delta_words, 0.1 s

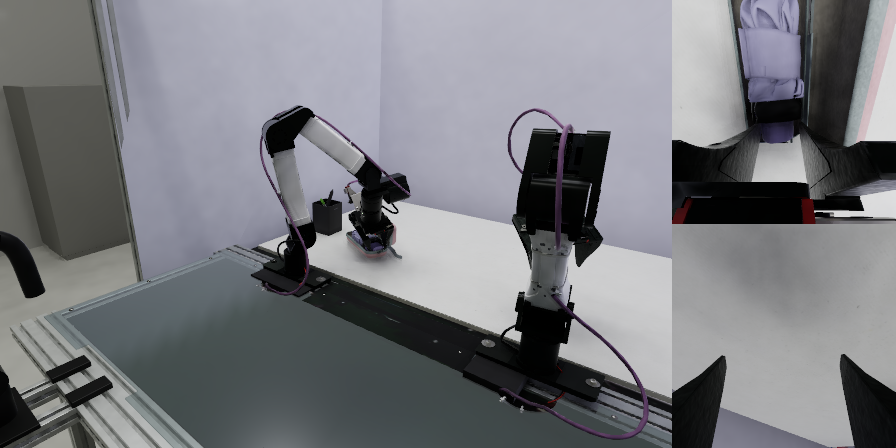R 464 377 816, 10 89 44, -99 13 -2, 93. L 115 472 1144, 3 84 55, 91 -25 33, 47. Camera 511, 0 34 94, 100 0 0

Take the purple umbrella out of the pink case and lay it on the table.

R right 0 L close 5
